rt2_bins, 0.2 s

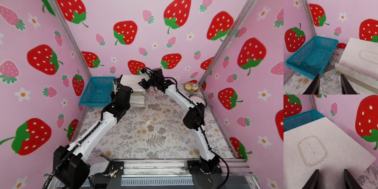R 547 88 233, 55 70 -45, 78 -62 -1, 43. L 398 250 299, 87 41 -29, 40 -91 -8, 36. Camera -51 89 798, 64 -1 -77, -1 -100 0

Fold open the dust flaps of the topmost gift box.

0 118 114 145 132 125 129 139 140 125 137 125 134 116 141
